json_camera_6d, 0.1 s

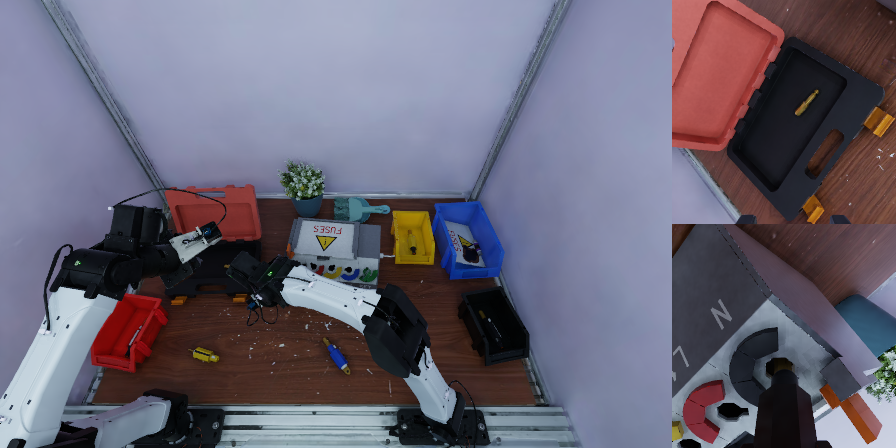R -118 119 842, 11 -12 99, -63 -77 -3, 26. L -318 69 708, 11 1 99, 53 84 -7, 33. Camera 877, -1 -64 -77
{"right": {"position": [-0.118, 0.119, 0.842], "rotation": [-0.767, 0.621, 0.159, -0.633, -0.774, -0.027], "gripper": 0.026}, "left": {"position": [-0.318, 0.069, 0.708], "rotation": [0.838, -0.539, -0.092, 0.534, 0.843, -0.069], "gripper": 0.033}}

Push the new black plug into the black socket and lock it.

{"right": {"position": [-0.119, 0.122, 0.846], "rotation": [-0.762, 0.626, 0.162, -0.637, -0.770, -0.021], "gripper": 0.014}, "left": {"position": [-0.318, 0.069, 0.707], "rotation": [0.837, -0.538, -0.093, 0.534, 0.843, -0.068], "gripper": 0.034}}
